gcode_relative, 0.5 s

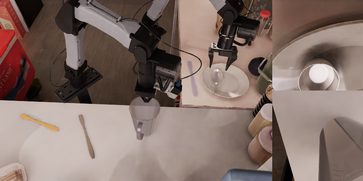R 336 -131 118, 5 -9 -99, 57 -82 10, 5. L 406 237 57, 17 -29 -94, 87 50 0, 64. Camera 670 -468 777, -47 41 -79, 70 71 -4

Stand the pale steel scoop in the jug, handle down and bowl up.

T1 G91 G1 X-1.0 Y0.0 Z-5.5 A0.0 B-0.5 C0.4 S0.0
T2 G91 G1 X0.4 Y-0.7 Z-16.0 A0.0 B0.0 C0.0 S64.0
